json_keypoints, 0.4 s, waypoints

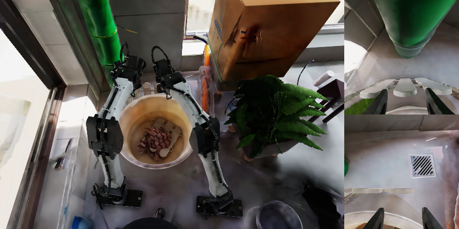R 505 51 207, 63 4 -78, 11 -99 4, 50. L 466 255 220, 47 40 -78, 64 -77 -1, 49. Camera -149 -14 961, 54 4 -84, 9 -100 1
{"right": {"points": [429.7, 46.5, 299.7, 501.4, 85.6, 205.1, 509.2, 16.4, 208.1]}, "left": {"points": [409.6, 206.8, 314.0, 488.4, 228.6, 219.6, 443.8, 281.9, 220.3]}}

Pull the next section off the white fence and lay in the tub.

{"right": {"points": [450.0, 49.0, 297.0, 530.5, 94.3, 212.7, 538.9, 24.8, 212.5]}, "left": {"points": [410.2, 206.9, 312.4, 489.1, 228.1, 217.6, 443.2, 282.4, 218.3]}}
